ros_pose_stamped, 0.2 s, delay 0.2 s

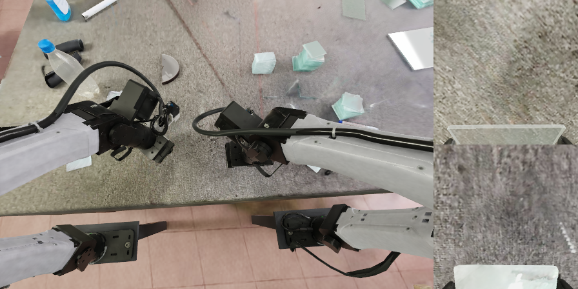R 207 -109 53, 15 0 -99, 2 -100 0, 73. L 266 137 52, 21 -16 -96, -68 -74 -2, 73. Camera 60 -3 574, 35 -5 -94, -6 -100 3
right_pose: {position: {x: 0.2069, y: -0.1094, z: 0.0534}, orientation: {x: 0.997, y: 0.010, z: 0.075, w: 0.002}}
right_gripper: {position: 0.0732}
left_pose: {position: {x: 0.2660, y: 0.1365, z: 0.0520}, orientation: {x: 0.923, y: -0.361, z: 0.131, w: 0.038}}
left_gripper: {position: 0.0727}

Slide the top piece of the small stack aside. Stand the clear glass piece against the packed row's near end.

right_pose: {position: {x: 0.2200, y: -0.0521, z: 0.0480}, orientation: {x: 0.989, y: -0.099, z: 0.104, w: 0.015}}
right_gripper: {position: 0.0663}
left_pose: {position: {x: 0.2830, y: 0.1809, z: 0.0563}, orientation: {x: 0.922, y: -0.288, z: 0.247, w: 0.077}}
left_gripper: {position: 0.0663}
